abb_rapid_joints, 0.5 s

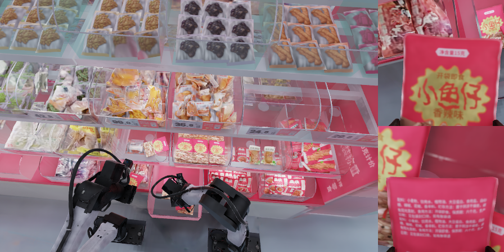R joints 59 107 45 -17 11 43, 184 1 30, 25 6 -97, 27 -96 1, 68. L joints -14 42 54 -80 -1 -1, 137 221 261, 36 -7 -93, -21 -98 -1, 70. Camera -89 -35 1065, 57 3 -82, 9 -100 2
T_ROB_R: MoveAbsJ [59.3,107.2,44.8,-17.2,11.2,42.7], vmax, fine, tool0;
T_ROB_R: g_MoveTo 67.6;
T_ROB_L: MoveAbsJ [-13.7,42.3,53.7,-80.1,-0.5,-0.9], vmax, fine, tool0;
T_ROB_L: g_MoveTo 70.5;

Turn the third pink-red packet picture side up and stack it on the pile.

T_ROB_R: MoveAbsJ [60.6,100.7,46.3,-21.7,11.5,44.1], vmax, fine, tool0;
T_ROB_R: g_MoveTo 65.3;
T_ROB_L: g_MoveTo 69.0;
